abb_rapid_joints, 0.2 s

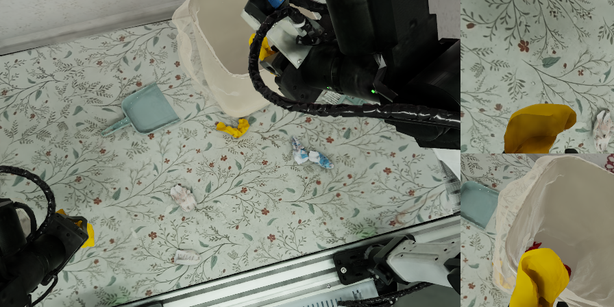R joints 24 98 118 -67 -5 -17, 383 -106 353, 61 36 -71, 64 -75 17, 19. L joints 0 63 59 -67 3 -38, 227 295 174, 33 -5 -94, 55 -80 24, 32. Camera 180 12 741, 20 -6 -98, -24 -97 1
T_ROB_R: MoveAbsJ [24.3,97.8,117.6,-66.9,-4.8,-16.9], vmax, fine, tool0;
T_ROB_R: g_MoveTo 19.3;
T_ROB_L: MoveAbsJ [0.0,63.5,59.2,-67.1,3.2,-37.7], vmax, fine, tool0;
T_ROB_L: g_MoveTo 32.4;

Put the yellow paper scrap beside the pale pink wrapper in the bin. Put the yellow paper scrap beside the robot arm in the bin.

T_ROB_R: MoveAbsJ [18.6,104.0,119.9,-52.5,-2.1,-1.5], vmax, fine, tool0;
T_ROB_R: g_MoveTo 16.2;
T_ROB_L: MoveAbsJ [-12.3,68.3,70.7,-62.2,1.8,-39.6], vmax, fine, tool0;
T_ROB_L: g_MoveTo 28.6;
